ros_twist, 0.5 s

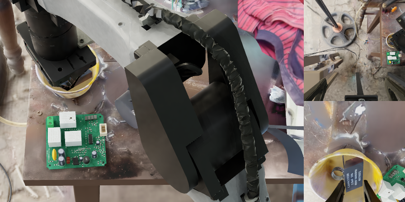R 373 40 31, 0 -4 -100, -85 -53 2, 32. L 275 269 305, 46 -1 -89, 0 -100 1, 93. Camera 1 -12 712, 44 -10 -89, -4 -99 9

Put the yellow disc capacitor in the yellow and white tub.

right_twist: {linear: {x: -0.001, y: -0.001, z: 0.043}, angular: {x: 0.00, y: 0.00, z: 0.00}}
right_gripper: {position: 0.032}
left_twist: {linear: {x: 0.000, y: 0.000, z: 0.000}, angular: {x: 0.00, y: 0.00, z: 0.00}}
left_gripper: {position: 0.093}
